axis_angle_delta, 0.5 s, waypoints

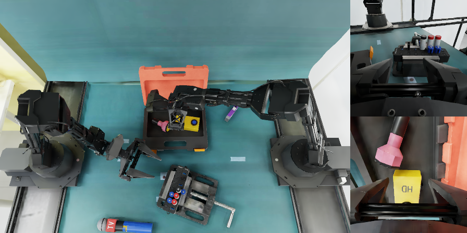R 175 -6 41, 2 3 -100, 99 -14 1, 76. L -34 79 88, -33 -94 -7, -94 33 0, 61. Camera -202 -7 873, 42 1 -91, 0 -100 -2

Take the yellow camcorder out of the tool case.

right position: -0.4 -0.4 -1.1; rotation: -0.84 0.53 -0.04 1.8; gripper: 7.7
left position: 0.0 0.0 0.1; rotation: -0.99 -0.12 -0.10 0.1; gripper: 6.2
